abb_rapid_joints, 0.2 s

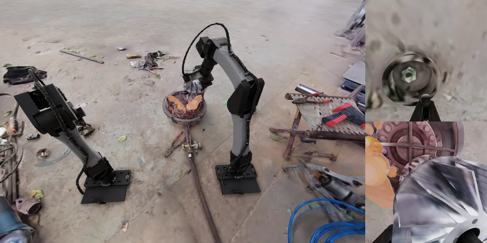R joints 21 117 132 -86 0 -90, 411 -154 254, 31 12 -94, 88 33 34, 73. L joints 38 101 72 -53 10 2, 291 499 78, 21 -5 -98, 56 -81 17, 9. Camera -256 0 715, 65 -7 -76, -7 -100 3
T_ROB_R: MoveAbsJ [20.8,116.6,131.6,-85.5,-0.3,-89.9], vmax, fine, tool0;
T_ROB_R: g_MoveTo 73.0;
T_ROB_L: MoveAbsJ [38.0,101.0,71.9,-53.1,10.2,2.3], vmax, fine, tool0;
T_ROB_L: g_MoveTo 9.0;

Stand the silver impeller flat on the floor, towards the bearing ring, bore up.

T_ROB_R: MoveAbsJ [20.8,117.0,130.9,-84.8,0.0,-89.9], vmax, fine, tool0;
T_ROB_R: g_MoveTo 56.4;
T_ROB_L: g_MoveTo 2.1;
